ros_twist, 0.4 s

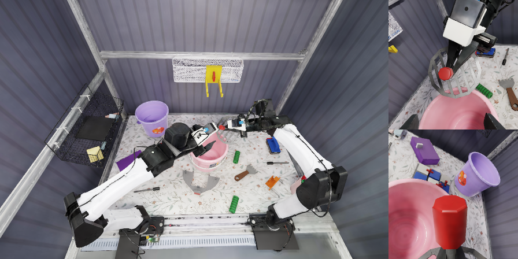R 339 -92 313, 23 87 -44, 85 4 53, 8. L 254 0 369, 60 -74 -30, -79 -50 -35, 62. Camera -141 71 878, 64 -2 -76, -2 -100 1

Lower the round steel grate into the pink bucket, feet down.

right_twist: {linear: {x: -0.013, y: 0.018, z: -0.005}, angular: {x: -0.06, y: 0.01, z: 0.09}}
right_gripper: {position: 0.000}
left_twist: {linear: {x: 0.000, y: 0.000, z: 0.000}, angular: {x: 0.00, y: 0.00, z: 0.00}}
left_gripper: {position: 0.063}
